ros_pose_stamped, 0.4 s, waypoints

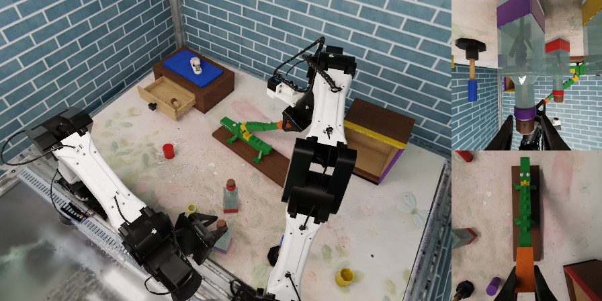R 397 -110 205, 5 40 -91, 99 -15 -1, 18. L 87 -100 132, 86 -23 -45, 27 96 2, 34. Camera -164 -296 817, 51 35 -78, 57 -82 0
right_pose: {position: {x: 0.3972, y: -0.1099, z: 0.2052}, orientation: {x: -0.743, y: -0.637, z: -0.154, w: 0.138}}
right_gripper: {position: 0.0180}
left_pose: {position: {x: 0.0871, y: -0.0998, z: 0.1317}, orientation: {x: 0.121, y: 0.842, z: -0.063, w: 0.523}}
left_gripper: {position: 0.0335}

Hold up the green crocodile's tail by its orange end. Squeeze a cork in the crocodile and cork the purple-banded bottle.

right_pose: {position: {x: 0.3972, y: -0.1097, z: 0.2054}, orientation: {x: -0.743, y: -0.637, z: -0.155, w: 0.138}}
right_gripper: {position: 0.0139}
left_pose: {position: {x: 0.0676, y: -0.0711, z: 0.1647}, orientation: {x: 0.068, y: 0.870, z: -0.056, w: 0.485}}
left_gripper: {position: 0.0343}
